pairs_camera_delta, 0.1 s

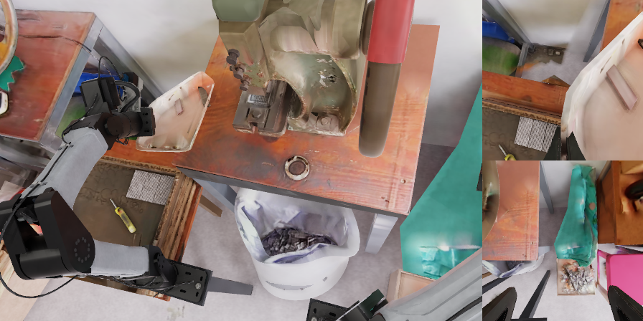R 387 9 498, 36 -11 93, 93 16 -34, 92. L -237 -103 941, 18 -19 96, 98 -2 -19, 5. Camera 870, -25 -35 -90

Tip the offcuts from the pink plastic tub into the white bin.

R: position x=+0 y=+0 z=+0 rotation rx=+0.1 ry=+0.0 rz=+0.0 | L: position x=-2 y=-1 z=-1 rotation rx=-0.1 ry=+0.1 rz=-0.1 grip=-5
